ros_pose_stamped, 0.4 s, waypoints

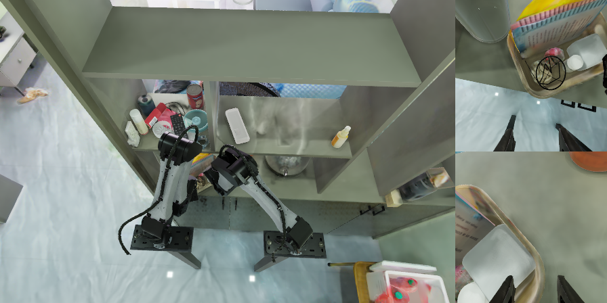R 359 39 69, 66 0 -76, -12 -99 -10, 39. L 232 188 171, 57 4 -82, 23 -97 11, 39. Camera -148 -3 1207, 49 2 -87, 4 -100 0
right_pose: {position: {x: 0.3589, y: 0.0392, z: 0.0693}, orientation: {x: -0.934, y: 0.074, z: -0.349, w: 0.027}}
right_gripper: {position: 0.0390}
left_pose: {position: {x: 0.2317, y: 0.1879, z: 0.1712}, orientation: {x: 0.945, y: 0.125, z: 0.300, w: 0.018}}
left_gripper: {position: 0.0395}

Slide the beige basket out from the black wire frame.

right_pose: {position: {x: 0.3746, y: 0.0359, z: 0.0657}, orientation: {x: -0.930, y: 0.087, z: -0.356, w: 0.022}}
right_gripper: {position: 0.0041}
left_pose: {position: {x: 0.2317, y: 0.1879, z: 0.1712}, orientation: {x: 0.946, y: 0.125, z: 0.300, w: 0.018}}
left_gripper: {position: 0.0384}
